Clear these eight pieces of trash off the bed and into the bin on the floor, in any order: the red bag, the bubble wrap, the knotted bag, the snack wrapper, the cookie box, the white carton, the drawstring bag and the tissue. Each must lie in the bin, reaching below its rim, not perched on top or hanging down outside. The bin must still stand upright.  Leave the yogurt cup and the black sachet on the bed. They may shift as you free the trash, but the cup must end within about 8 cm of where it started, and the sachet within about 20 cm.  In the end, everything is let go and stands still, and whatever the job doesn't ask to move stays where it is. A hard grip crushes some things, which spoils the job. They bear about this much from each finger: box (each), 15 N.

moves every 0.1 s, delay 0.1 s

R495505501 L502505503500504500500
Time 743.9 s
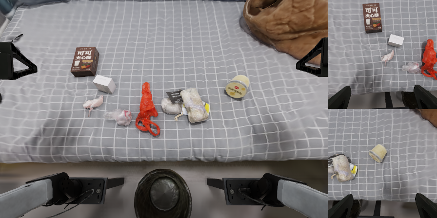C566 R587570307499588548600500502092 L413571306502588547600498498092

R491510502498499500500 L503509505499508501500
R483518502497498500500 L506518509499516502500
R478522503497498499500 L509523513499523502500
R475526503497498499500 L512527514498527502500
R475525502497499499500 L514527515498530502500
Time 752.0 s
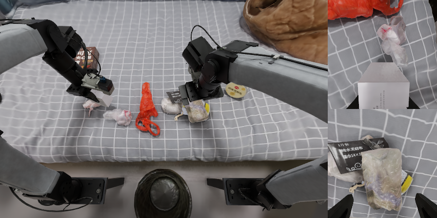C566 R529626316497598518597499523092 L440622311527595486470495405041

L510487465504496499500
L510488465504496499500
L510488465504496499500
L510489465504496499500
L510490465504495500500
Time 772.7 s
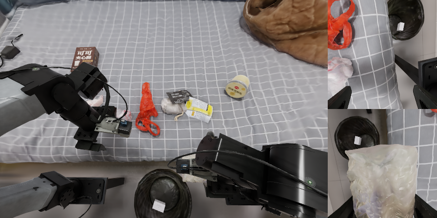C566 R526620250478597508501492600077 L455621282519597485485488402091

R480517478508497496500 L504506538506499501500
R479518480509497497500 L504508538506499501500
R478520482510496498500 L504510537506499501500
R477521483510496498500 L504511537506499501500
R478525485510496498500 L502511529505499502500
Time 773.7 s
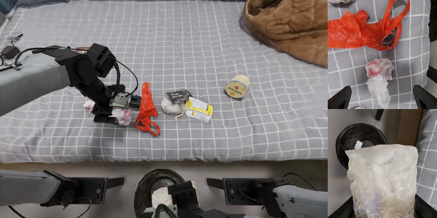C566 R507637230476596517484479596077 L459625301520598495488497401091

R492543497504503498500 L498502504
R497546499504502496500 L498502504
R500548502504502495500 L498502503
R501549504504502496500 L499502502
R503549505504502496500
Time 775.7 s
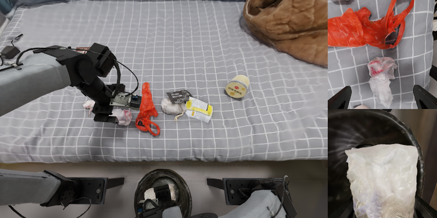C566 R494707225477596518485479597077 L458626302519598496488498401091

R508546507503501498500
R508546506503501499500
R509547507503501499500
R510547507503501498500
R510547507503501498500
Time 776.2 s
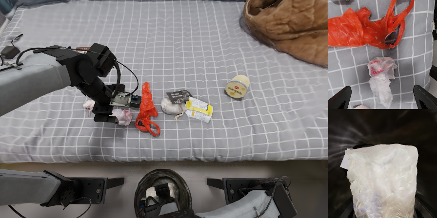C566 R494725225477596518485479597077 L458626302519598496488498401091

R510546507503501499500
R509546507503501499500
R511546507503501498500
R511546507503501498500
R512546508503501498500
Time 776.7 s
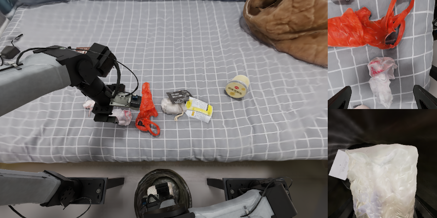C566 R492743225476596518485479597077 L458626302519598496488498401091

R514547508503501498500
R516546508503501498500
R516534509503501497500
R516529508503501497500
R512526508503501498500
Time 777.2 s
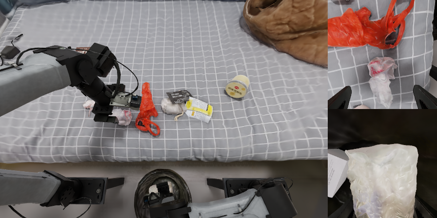C566 R493758225477596518485479597077 L458626302519598496488498401091

R511526507503501499500
R516521509503501498500
R518519509503501497500
R516518509503501497500
R514517508503501498500
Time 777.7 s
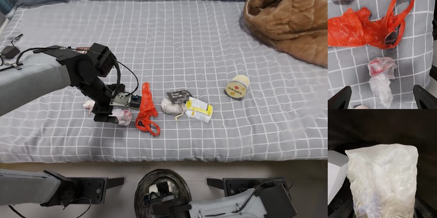C566 R493764225476596517485479597077 L458626302519598496488498401091

R515514508503501498500
R516514509503501497500
R517515509503501497500
R516516509503501497500
R517515509503501497500
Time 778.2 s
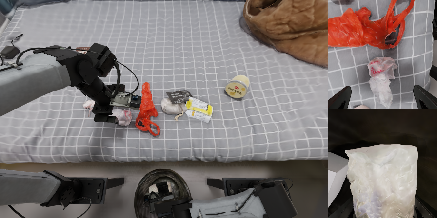C566 R492767224476595517485479597077 L458626302519598496488498401091

R517512509503501497500
R516510509503501498500
R515508508503501498500
R515508508503501498500
R515508508503501498500
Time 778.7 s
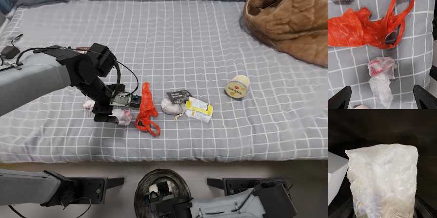C566 R493768225476596518485479597077 L458626302519598496488498401091

R515508508503501498500
R514507508503501498500
R509504505
R503500503
hold
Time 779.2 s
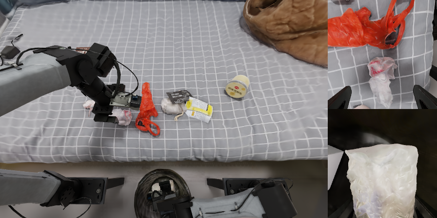C566 R497770227478595520486476596077 L458626302519598496488498401091

hold
hold
hold
hold
R498499499
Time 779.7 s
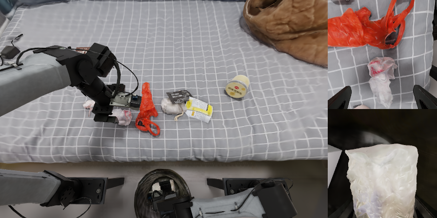C566 R497770227479595521486476596077 L458626302519598496488498401091

R497499499
R497499499
R497498499500500500517 L500506500
R497497499500500500517 L500512500
R497495499500500500510 L499524498
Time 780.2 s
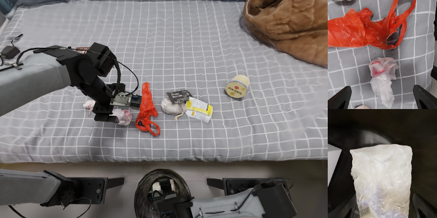C566 R497770227479595521486476596092 L459626304520598498488501401091

R497494499 L497534493497500501500
R495486498 L496537491496500502500
R490478497 L495536491497500502500
R484465496499500503500 L496527493497500502500
R480456495499500504500 L496521492497500502500
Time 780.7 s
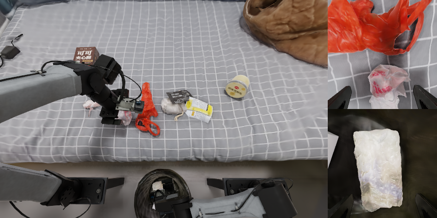C566 R501765228482596522485476596092 L459640303520598498488500401091

R481452494499500504500 L496516494
R483452494499500503500 L496514493
R488453494 L496511493498500502495
R489453494 L496509493498500502495
R489453493 L496507494498500501490
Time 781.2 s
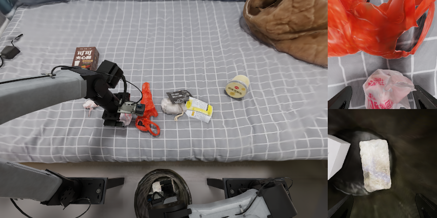C566 R500748227481596521485476596092 L459643303520598498488500401087

R488453493499500503500 L496506493498500501490
R488453493499500504500 L496506493498500501490
R489453493499500503500 L496505494498500501490
R490453493 L497505494498500501490
R490452494 L497504496499500501490
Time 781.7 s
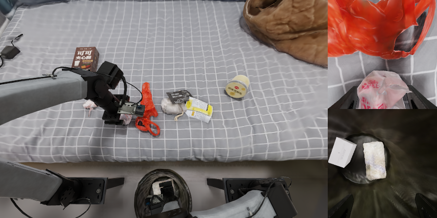C566 R499730226480596521485476596092 L459643303520598497488499401067

R492452494 L498496497499500501490
R493453494 L498488498500500501490
R494454494 L498474498500500501490
R494454495 L499461499501500500490
R495453496 L501453500506500498490
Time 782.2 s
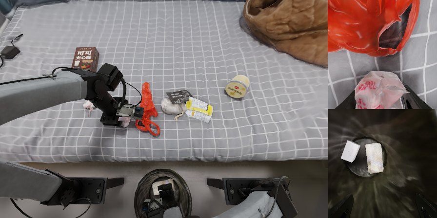C566 R499713224480596521485476596092 L457641297516598489488490401059

R495453497 L503450500509501497495
R496453497 L500457488508501497495
R497453498 L499466481507502498495
R499453499499502502500 L497474473506502498505
R500454500499503502500 L495482463503503499500
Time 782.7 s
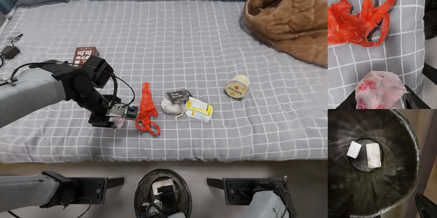C566 R499694224481596521486476596092 L455628291519598495487497401058

R500454501498504501500 L494485461502502500500
R501455501498504501500 L494485462502502500500
R501455502497504501500 L494485463
R502455503497504501500 L494486464503501500500
R504456503496504501500 L495488470
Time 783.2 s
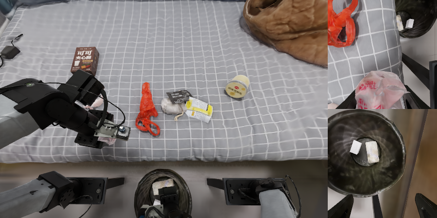C566 R502674225483596521489477597092 L452622273519598494482498402058

R504456504496505501500 L495491476502500500500
R504457505496505501500 L496494486
R504457505496505501500 L497496493
R503457505496505501500 L499497497
R502456505496505501500 L499498498
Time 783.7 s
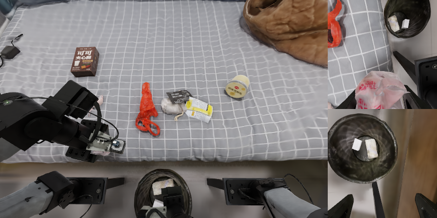C566 R507658227487597521493478597092 L452621269519598494481498402058

R499455505495505502500 L499498498
R496453505495506504500 L499498498
R498454507495505504500 L499498498
R501455509495505503500 L498498499
R505458513495505503500 L498499500
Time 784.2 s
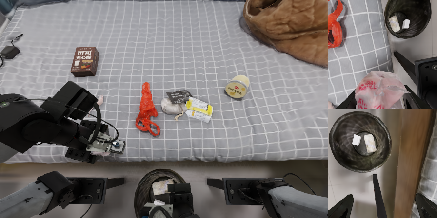C566 R511643230490597520498480598092 L452620268519598496482499402058

R506459515495505503500
R509462518495504503500
R511465519496502503500
R514469522496501503500
R516472523496501502500
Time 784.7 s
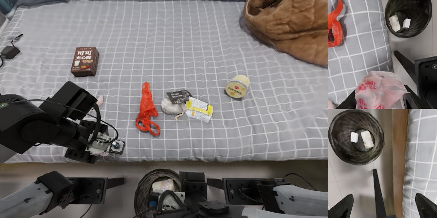C566 R519629240491598518507483598092 L451620268519598496482499402058

R518477526496501502500
R520481526496500501500
R523486527496499500500
R526491527496498499500
R528495527496498499500
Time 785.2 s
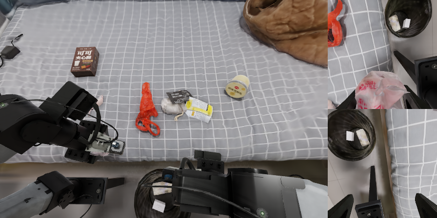C566 R527622252491598517514485598092 L451620268519598496482499402058

R528498524496497498500
R520499514497496498500
R517500511497495499500
R516500510496496499500
R516500510496497499500
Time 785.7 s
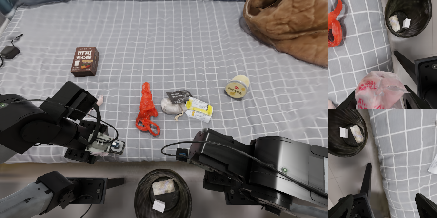C566 R536621262493599516516486598092 L451620268519598496482499402058

R513500507496497499500
R510500504497497499500
R509500503497497500500
R508500502497497500500
R508500502497498500500
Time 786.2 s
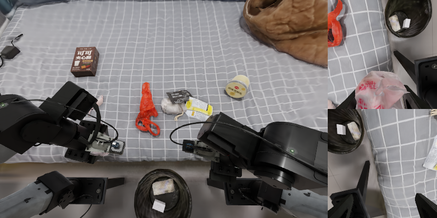C566 R539621266494599515516486598092 L451620268519598496482499402058

R508500502497498500500
R508500502497499500500
R506500500497498500500
R503500498497498501500
R502500497497498501500
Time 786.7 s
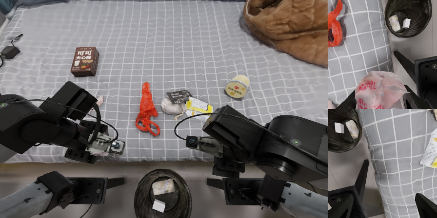C566 R541621268495599515516486598092 L451620268519598496482499402058

R502500497497498501500
R502500497497499501500
R501500496497499501500
R501500497
R500500498
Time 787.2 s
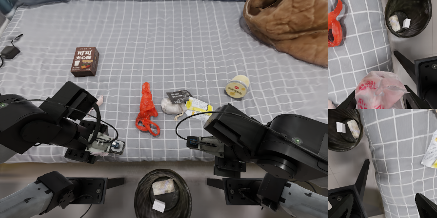C566 R542621267494599512515489598092 L451620268519598496482499402058

hold
hold
hold
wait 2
R501500506500501499500 L506501494499501500500
R502501512499502499500 L510502488
